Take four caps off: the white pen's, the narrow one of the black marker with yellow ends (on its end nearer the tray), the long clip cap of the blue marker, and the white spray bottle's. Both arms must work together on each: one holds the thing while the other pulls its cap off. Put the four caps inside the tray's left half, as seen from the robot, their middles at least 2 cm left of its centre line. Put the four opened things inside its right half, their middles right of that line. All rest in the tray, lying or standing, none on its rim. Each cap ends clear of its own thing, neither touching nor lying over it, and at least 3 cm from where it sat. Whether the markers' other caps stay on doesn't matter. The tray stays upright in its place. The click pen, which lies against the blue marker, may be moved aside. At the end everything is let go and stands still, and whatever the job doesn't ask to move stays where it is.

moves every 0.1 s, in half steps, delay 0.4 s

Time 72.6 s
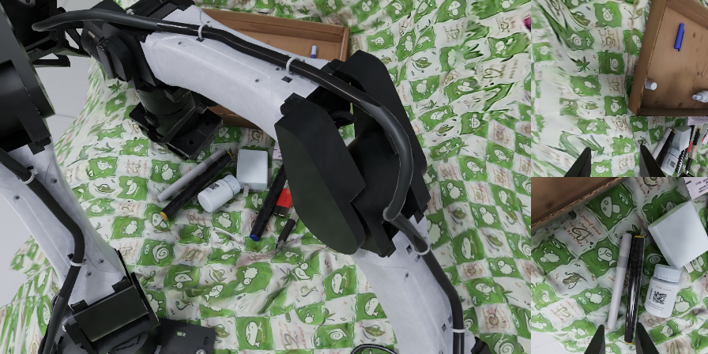C560 R473657347505599514581504441022 L434645381546584528588452500035

R498528488496506501500 L498450501515500501500
R498514488496504500500 L496452501515500501500
R497502491 L496452501515500501500
R495498491 L496452501515500501500
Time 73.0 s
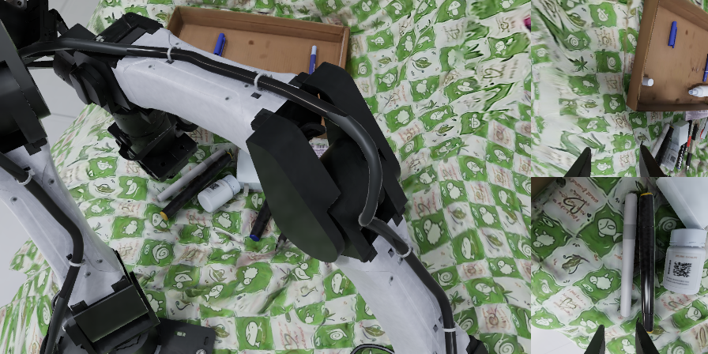C560 R467662344503599513573507432022 L433644381549582529587450496035

R495496491 L496452501515498501500
R495494491 L496452501515498499500
R495494491 L496452501515498499500
R495494491 L496452501515498501500
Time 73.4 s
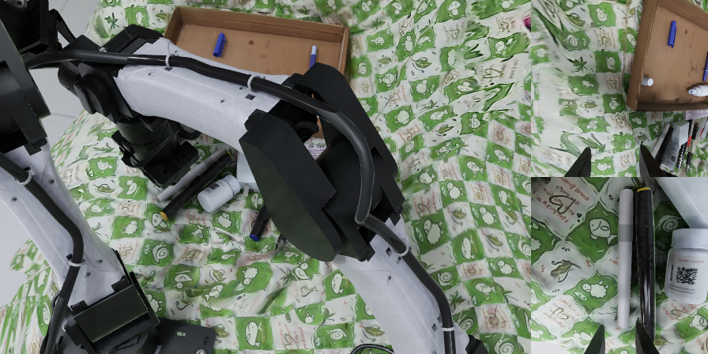C560 R468665344504599512572506431022 L433644381549582529587450495035

R493494492 L496452501515498501500
R495496491 L496452501515498501500
R493494494 L498452501513498500500
R495494491 L498452501513498500500
R493496492 L496452501515498501500
R493496494 L497452503515498501500
R495494491 L496452501515498501500
